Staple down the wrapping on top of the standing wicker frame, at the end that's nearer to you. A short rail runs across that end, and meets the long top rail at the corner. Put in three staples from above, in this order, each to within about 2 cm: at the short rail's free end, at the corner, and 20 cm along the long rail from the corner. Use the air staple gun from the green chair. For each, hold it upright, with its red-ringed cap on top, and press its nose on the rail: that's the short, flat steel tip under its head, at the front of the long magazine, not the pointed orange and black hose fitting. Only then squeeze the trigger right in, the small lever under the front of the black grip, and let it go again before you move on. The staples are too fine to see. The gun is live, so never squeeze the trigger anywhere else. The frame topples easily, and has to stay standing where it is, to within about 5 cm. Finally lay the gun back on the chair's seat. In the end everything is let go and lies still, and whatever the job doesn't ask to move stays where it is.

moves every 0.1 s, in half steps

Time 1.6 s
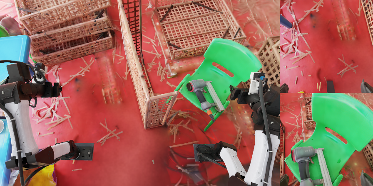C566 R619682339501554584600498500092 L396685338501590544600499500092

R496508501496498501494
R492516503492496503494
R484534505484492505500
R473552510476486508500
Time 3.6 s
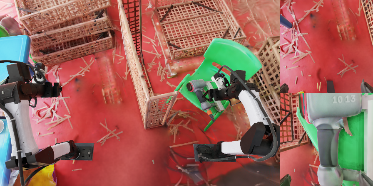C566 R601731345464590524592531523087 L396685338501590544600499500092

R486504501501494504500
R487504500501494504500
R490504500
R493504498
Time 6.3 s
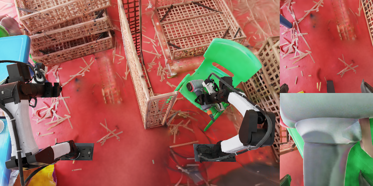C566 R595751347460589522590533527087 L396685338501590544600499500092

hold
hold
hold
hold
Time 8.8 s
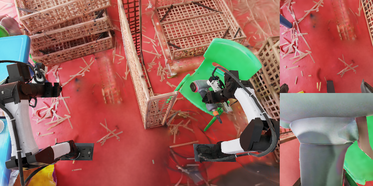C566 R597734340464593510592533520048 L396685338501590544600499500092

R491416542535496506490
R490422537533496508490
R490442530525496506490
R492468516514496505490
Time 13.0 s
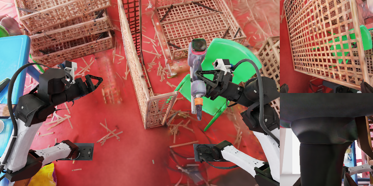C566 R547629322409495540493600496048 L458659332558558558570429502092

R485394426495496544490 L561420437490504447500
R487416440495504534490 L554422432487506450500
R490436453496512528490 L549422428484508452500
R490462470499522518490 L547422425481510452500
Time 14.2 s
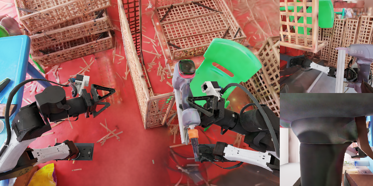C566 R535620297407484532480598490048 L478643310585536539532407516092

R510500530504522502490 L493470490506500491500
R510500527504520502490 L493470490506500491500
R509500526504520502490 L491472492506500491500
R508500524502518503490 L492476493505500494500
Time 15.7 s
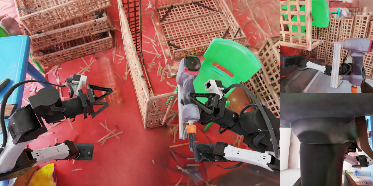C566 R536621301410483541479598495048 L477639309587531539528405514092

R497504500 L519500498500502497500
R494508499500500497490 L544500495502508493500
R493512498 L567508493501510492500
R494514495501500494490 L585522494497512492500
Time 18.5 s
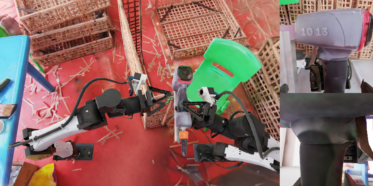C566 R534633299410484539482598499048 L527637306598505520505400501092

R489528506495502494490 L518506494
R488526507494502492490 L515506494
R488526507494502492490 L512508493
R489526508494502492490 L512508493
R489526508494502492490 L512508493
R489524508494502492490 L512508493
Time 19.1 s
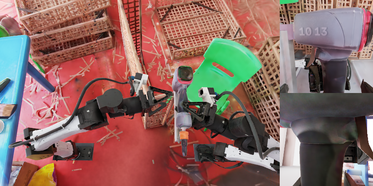C566 R534633299410484539482598499048 L528637306598505520505400501092

R489524508494502492490 L509508496
R490524507494502495490 L506504498
R490522507494502495490
R490522507494502495490
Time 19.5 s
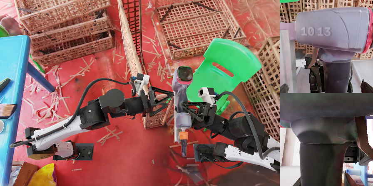C566 R534633298409484539482598500048 L529638306598506519505400502092

R490520507494502495490
R492520509494502495490
R495518506495502496490
R496514505495502496490
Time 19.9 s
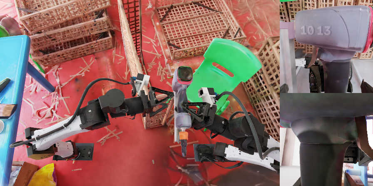C566 R534633298410484539482598500048 L529638305598506519505400503092

R496516505495502496490
R496514505495502496490
R496514505
R496514505
R498512504
R498512504
R498510504
R498510504
R498510504
R498510504
R498508504
R498508504
R498508504
R498508504
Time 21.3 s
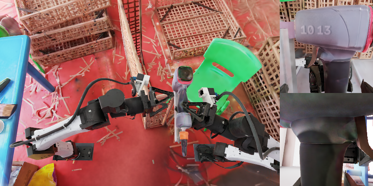C566 R534633299410484540482598499048 L529638305598506519505400503092

R497508502
R496508501
R496508501 L503502500
R497508502 L506502501
R497508502 L511502502
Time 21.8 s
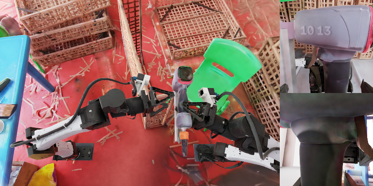C566 R534633298410484540482598499048 L529638306598506519505400502092

R496508501 L515502504500500497500
R496508501 L521502504
R497508502 L524506505500500497500
R497508502 L525506504
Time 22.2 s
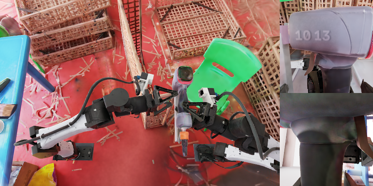C566 R534633298410484540482598499048 L533638307598503519503400502092

R496508501 L524506502
R496508501 L524502502
R497508502 L524498502
R495508504 L524498502
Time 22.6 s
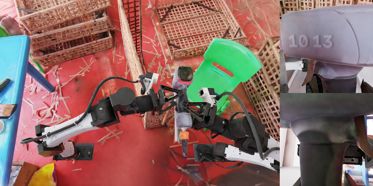C566 R534633298410484540482598499048 L537638307598503518503400501092

R496508501 L524502502
R496508501 L515504504
R494508502 L514506502
R494508502 L514506502
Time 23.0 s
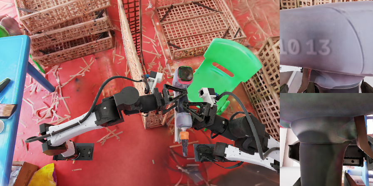C566 R534633298410484540482598499048 L540637308598502517502400501092

R496508501 L511506502
R496508501 L508510501
R497508502 L507510502
R495508504 L504504502
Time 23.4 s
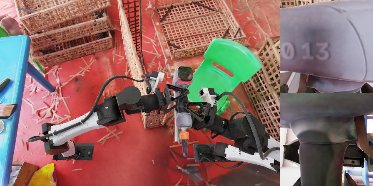C566 R534633298410484540482598499048 L542637308598502517501400501092

R495508504 L504500502
R496508501 L501498502497498502470
R496508501 L501496502497498502470
R494508502 L500492503499496498486
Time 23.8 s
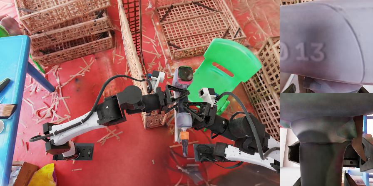C566 R534633298410484540482598498048 L542637308598503517502400502073

R494508502 L498498501498496501490
R494508502 L498498501498496501490
R494508502 L497498502500496500490
R493508500
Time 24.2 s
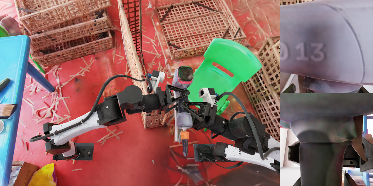C566 R534633299410484540481598498048 L542637308598503517502400502073

R493508500
R493508500
R493508500
R493508500
R493508500
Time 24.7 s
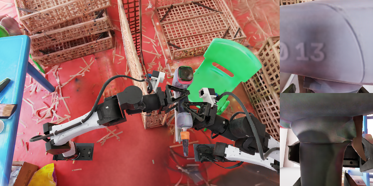C566 R534633298410484540481598498048 L542637308598503518502400502073

R494508502
R494508502
R493508500
R493508500 L498498501500500500520
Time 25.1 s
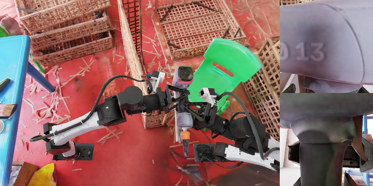C566 R534633298410484540481598498048 L542637308598503519502400502076

R493508500 L498498501500500500520
R493508500 L496498501500502500513
R493508500 L494498495
R496498501 L476498491
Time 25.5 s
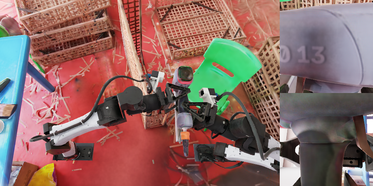C566 R534633298410484540482598498048 L542637308598503520503400502091

R499488498 L457500490
R503472498 L434494485
R510458497 L427488482
R514454495 L438490484
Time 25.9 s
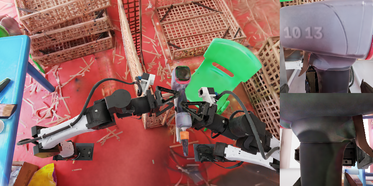C566 R533633299409490540487599496048 L532635305598503520502400502091

R520444493504500509490 L450494490
R526436491504500512490 L462502496
R527430490505500514490 L469506498
R532426489508500517490 L473508498498504504500
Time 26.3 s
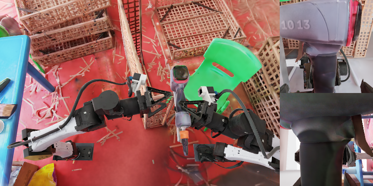C566 R532633299409494540491599494048 L526632304598501520500400501091

R533424488509500518490 L479510498498504504500
R535418486510500520490 L483512500498504504500
R536414485510500520490 L486514501499504506500
R541408484511500522490 L486514501498504507500
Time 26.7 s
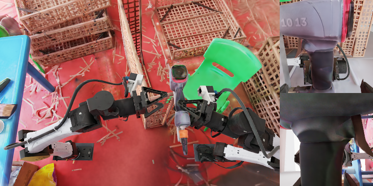C566 R532632299409497541494600493048 L523631303598501520500400501091

R541406484512500523490 L486510501499504506500
R540406483512500523490 L486506501
R541408482514498525490 L488504501
R543408480514498525490 L493506500
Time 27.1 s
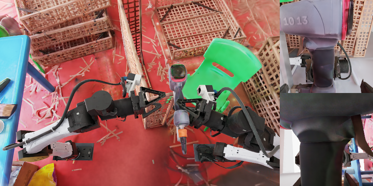C566 R531632300409499541495600491048 L522631303598501520501400502091

R543410480515498526490 L496508501
R543410480515498526490 L496510501
R543410480515498526490 L496510501
R543410480515498526490 L496508501
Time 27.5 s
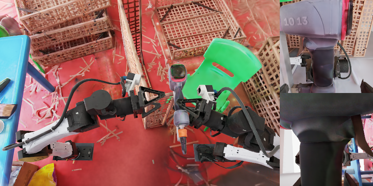C566 R531632300409499541495599491048 L521631303598502519501400502091

R543412480514498525490 L500508500
R542414479515498524490 L502508499
R539418478518496521490 L503508500
R534424479520496520490 L501506502
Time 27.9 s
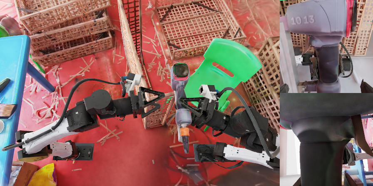C566 R533629300410497543491599489048 L521632303598503518502400502091

R530432480520496517490
R521452482517496510490
R506480488511496502490
R489504496505496496490
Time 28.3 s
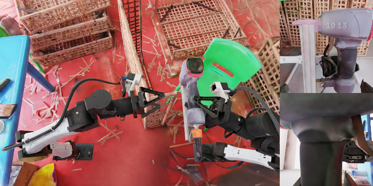C566 R539619298410485542482598497048 L521632303598503518503400502091

R478520501500496493490
R478522501498496494490
R481520504498498494490
R485518504
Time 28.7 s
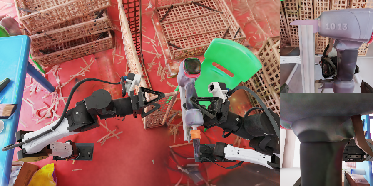C566 R537620297409486540484599497048 L521632303598503518503400502091

R491514504
R495512504
R497510502
R497510502
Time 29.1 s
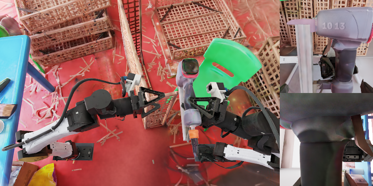C566 R536621298409488540485599497048 L521632303598503518503400502091

R498506501
hold
hold
R503496500
R503498500
R503498500
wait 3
L492500496500498500500
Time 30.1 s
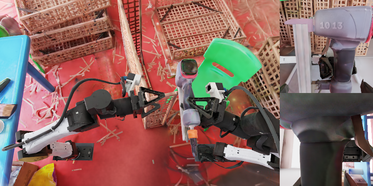C566 R536622298409488540486599497048 L521632303598503518503400502091

L484502492498494501500
R493498498498498501490 L464504482498486501500
R484500495498496501490 L446504475498480501500
R460502493497492500490 L432506466498474501500
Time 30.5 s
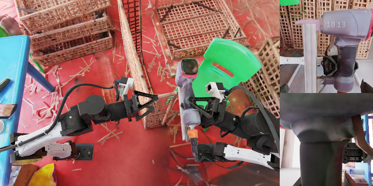C566 R536621298409487540484599497048 L514634301597504524504400502091

R433506487496486498490 L425506466500468500500
R437512489495486496490 L446506481498472501500
R430508483493482498490 L460508493498474501500
R430494477494480502490 L472516496498476504500
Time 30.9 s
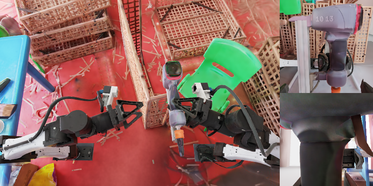C566 R525625298407491536488599494048 L504633296593503536503400501091

R438484474495480504490 L480520493496480505500
R442488473495480504490 L490512500497484502500
R452484473496482508490 L498508504497488500500
R475470476497486512490 L506510501497492502500
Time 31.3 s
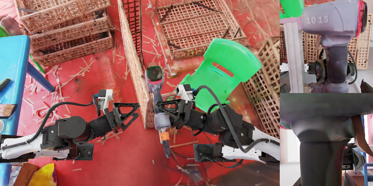C566 R513629296404494529491599491048 L502635296590505543505400501091

R492482479497490510490 L514508499
R498496484498492507490 L521504502
R498510487498494507490 L527504502
R498524487497494502490 L530502503
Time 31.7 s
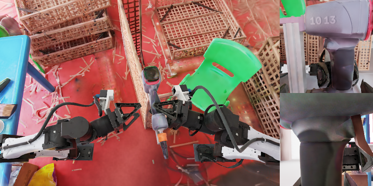C566 R511630296404490527487599491048 L503636296590506544506400502091

R502520486497494500490 L524496499
R508504484497494502490 L518488497496502495500
R508510487 L515484496498502494500
R506514488 L515482496498502494500
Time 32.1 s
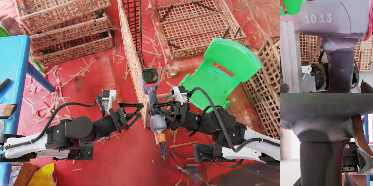C566 R511631295404489526486599492048 L504638297590507544507400502091

R503518488497496500490 L513484498498502494500
R499524488496496498490 L513484498498502494500
R497524490495496496490 L513484498498502494500
R496524491494496495490 L513486498
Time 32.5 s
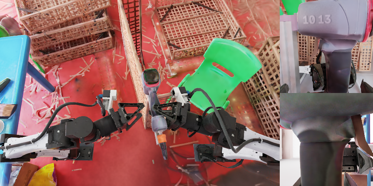C566 R512632295404487526484599493048 L505637297590507544506400502091

R494526492494496495490 L510488497
R494526492494496495490 L505490496
R494526492494496495490 L502492496
R494526492492496493490 L500496497
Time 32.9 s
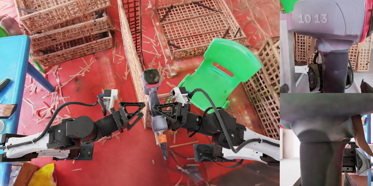C566 R512632295405486526484598493048 L506636297590505543505400503091

R492526493492496493490
R492524493492496493490
R492526493492496493490
R492524493492496493490
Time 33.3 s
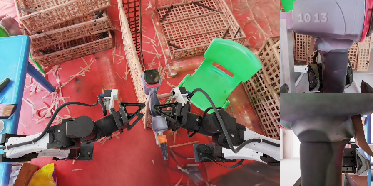C566 R512632295404486526484598493048 L506636297590505543505400503091

R492522493492496493490
R494522495492496493490
R494520495494496495490
R494520495494496495490
R494520495494496495490
R493518498492496496490
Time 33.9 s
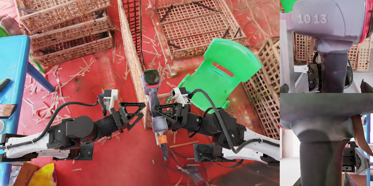C566 R512632294404486526484599494048 L506636297590505543505400503091

R493518498492498496490
R493518498492498496490
R492516499492498496490
R492516499492498496490
R491514502495498496490
R491514502495498496490
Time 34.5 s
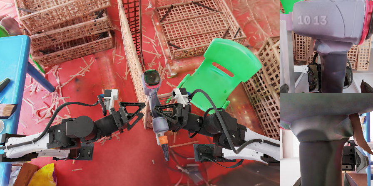C566 R512632294404487525484598492047 L506636297590505543505400503091

R491514502
R491512502
R491512502
R491512502
R491512502
R493510500
R493510500
R493510500
R493510500
R494508499
R496506501
R497504500
R499504498
R497504500
R497504500
R499504498
R499504498
R499504498
R499504498
R497504500
R499504498
R499504498 L501500502
R497504500 L501502502
R497504500 L504502505
R499504498 L506502508502500499500
R499504498 L508506511
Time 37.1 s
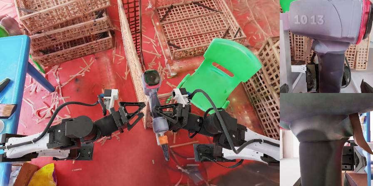C566 R512632294404487525484598492047 L506634297590503543503400502091

R499504498 L512512516503500500500
R497504500 L515520516
R499504498 L516526515502500503500
R497504500 L518530517
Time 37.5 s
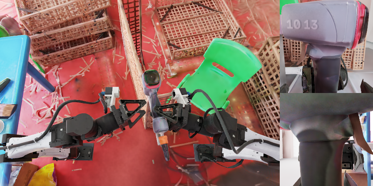C566 R512632294404487525484598492047 L507633298590500543499400501091

R499504498 L516530518502502503500
L518528517
R499504498 L519528516
R499504498 L522526513
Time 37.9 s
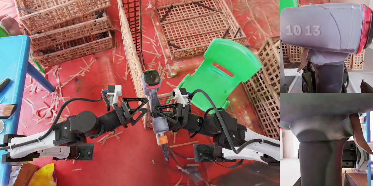C566 R512632294404487525484598492047 L509634301591499542498400500091

R499504498 L525524516
R497504500 L525518516
R497504500 L526512518
R497504500 L525502516
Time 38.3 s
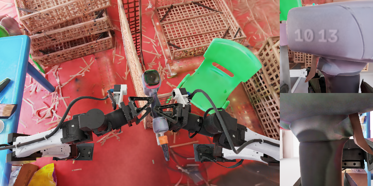C566 R512632294404487525484598492047 L514638302591502542502400501091

R499504498 L522492516
R499504498 L514492512
L514494512
R499504498 L514494512
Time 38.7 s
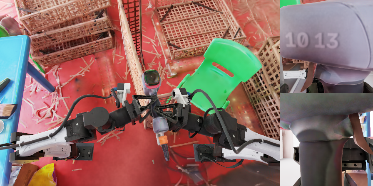C566 R512632294404487525484598492047 L517638304591502542501400501091

R497504500 L511494512
R499504498 L507494510
R499504498 L504494509
R497504500 L504490509
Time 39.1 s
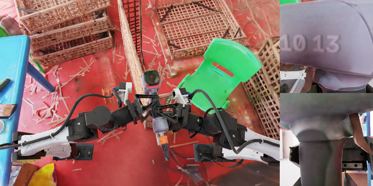C566 R512632294404487525484598492047 L518638304591502541501400501091

R497504500 L503488508
L500484507502498499471
L499484508502498499471
L499492508503498500485
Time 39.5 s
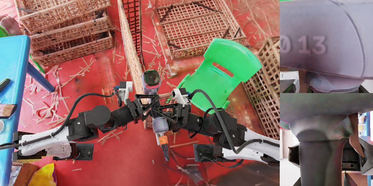C566 R512632294404487525484598492047 L518636304591500541500400501073

L499498508501498502490
L499498508501498502490
L499498508501498502490
L499498508
L499498508
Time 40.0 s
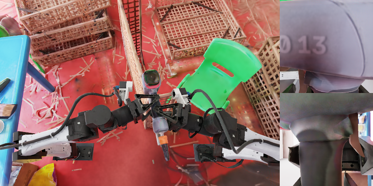C566 R512632294404486525484598492047 L518636304591500541500400501073

R499504498 L500498507
R499504498 L499498506
R499504498 L499498506
R499504498 L499498506
